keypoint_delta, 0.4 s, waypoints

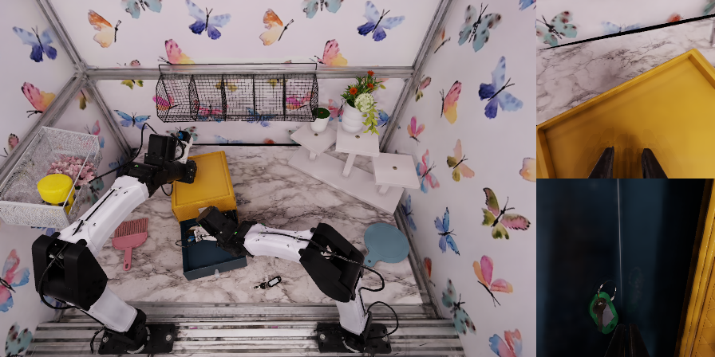R -154 775 438, -29 65 70, -16 -75 64, 2. L -252 657 565, 18 69 70, 97 1 -25, 21. Camera 893, 0 78 62, 100 0 0

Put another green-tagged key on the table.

R495508509500498502501505496 L497519495493515485501515483
